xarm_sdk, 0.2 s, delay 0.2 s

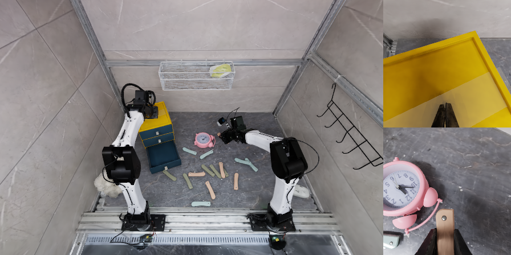R 469 -116 80, 53 39 -75, 59 -81 -1, 22. L 516 305 239, 67 0 -74, -1 -100 0, 0. Camera -135 70 875, 65 1 -76, 0 -100 -1
right.set_servo_cartesian([469.1, -116.4, 80.1, -179.5, -41.3, 35.7])
right.set_gripper_position(203)
left.set_servo_cartesian([515.8, 305.1, 239.2, -179.9, -41.9, -0.4])
left.set_gripper_position(0)

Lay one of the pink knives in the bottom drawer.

right.set_servo_cartesian([404.5, -11.0, 127.3, -182.9, -39.5, 55.8])
right.set_gripper_position(94)
left.set_servo_cartesian([510.6, 305.4, 227.5, -180.1, -39.7, -0.2])
